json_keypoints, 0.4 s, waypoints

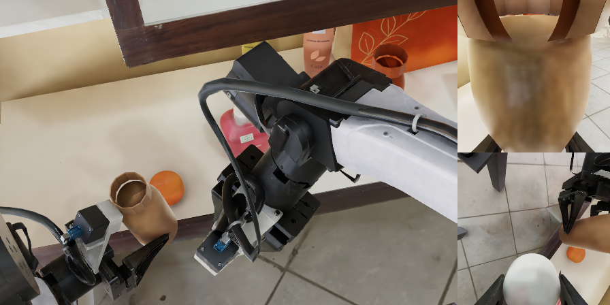R 199 -6 143, 4 46 -89, 75 58 33, 51. L 277 108 69, 46 -88 -10, -88 -45 -13, 58. Camera -114 33 759, 56 -7 -82, -22 -97 -7
{"right": {"points": [194.3, -60.4, 250.0, 172.1, -26.3, 131.6, 225.1, 15.0, 155.0]}, "left": {"points": [221.2, 213.1, 81.5, 242.4, 89.9, 64.5, 311.4, 125.2, 74.5]}}

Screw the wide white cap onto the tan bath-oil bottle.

{"right": {"points": [194.3, -60.4, 250.0, 187.2, -14.6, 138.3, 210.1, 3.2, 148.4]}, "left": {"points": [314.2, 257.6, 89.8, 370.6, 152.3, 67.8, 401.0, 175.3, 68.6]}}
